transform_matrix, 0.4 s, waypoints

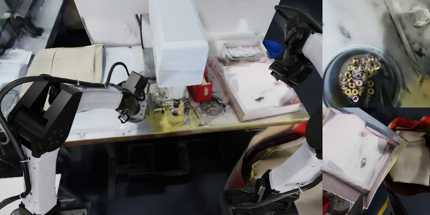R 339 -452 189, 22 -35 -91, -82 -57 2, 34. L 383 55 5, 39 -15 -91, -36 -93 0, 17. Camera -112 12 716, 58 -6 -81, -9 -100 1
right matrix: 0.524 -0.822 0.225 0.339 -0.743 -0.570 -0.352 -0.452 0.417 0.018 -0.909 0.189; gripper: 0.034
left matrix: 0.848 -0.356 0.394 0.383 -0.320 -0.935 -0.154 0.055 0.423 0.004 -0.906 0.005; gripper: 0.017

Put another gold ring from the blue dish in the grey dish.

right matrix: 0.524 -0.822 0.225 0.339 -0.743 -0.570 -0.352 -0.452 0.417 0.017 -0.909 0.189
left matrix: 0.857 -0.337 0.390 0.390 -0.310 -0.941 -0.133 0.061 0.411 -0.007 -0.911 -0.004
